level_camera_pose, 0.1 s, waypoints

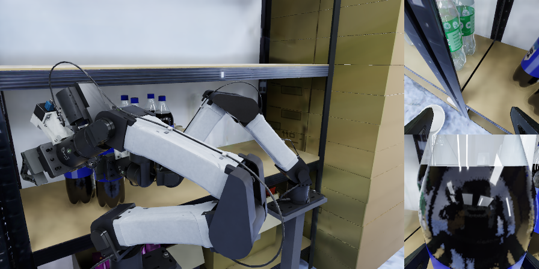R -277 277 775, -72 -3 69, 69 0 72, 91. L -331 220 554, -80 47 38, 43 1 90, 92. Camera 437, 0 26 97, 100 0 0
R431569444428497569569500572091 L417555388420547538543501590092

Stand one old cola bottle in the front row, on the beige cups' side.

R430574445428499569569497572092 L417555388421547538544500590092
